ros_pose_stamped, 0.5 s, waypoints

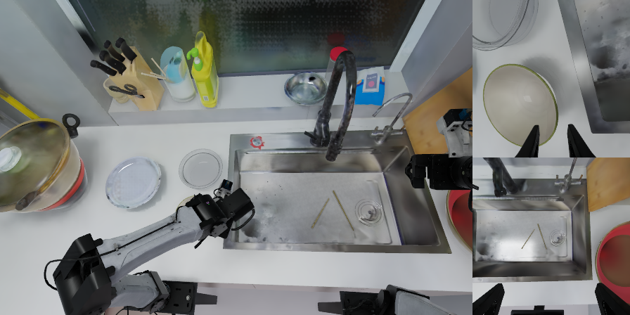R 269 -354 526, 47 -1 -88, 1 -100 2, 95. L 213 163 303, 32 24 -92, -25 -91 -33, 31. Camera -1 0 1068, 48 12 -87, 6 -99 -10
right_pose: {position: {x: 0.2691, y: -0.3544, z: 0.5263}, orientation: {x: 0.971, y: 0.007, z: 0.240, w: 0.007}}
right_gripper: {position: 0.0946}
left_pose: {position: {x: 0.2131, y: 0.1632, z: 0.3026}, orientation: {x: -0.967, y: 0.152, z: -0.145, w: 0.147}}
left_gripper: {position: 0.0310}

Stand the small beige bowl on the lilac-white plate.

right_pose: {position: {x: 0.2691, y: -0.3543, z: 0.5264}, orientation: {x: 0.971, y: 0.007, z: 0.240, w: 0.007}}
left_pose: {position: {x: 0.2147, y: 0.1688, z: 0.2701}, orientation: {x: -0.967, y: 0.152, z: -0.141, w: 0.146}}
left_gripper: {position: 0.0320}
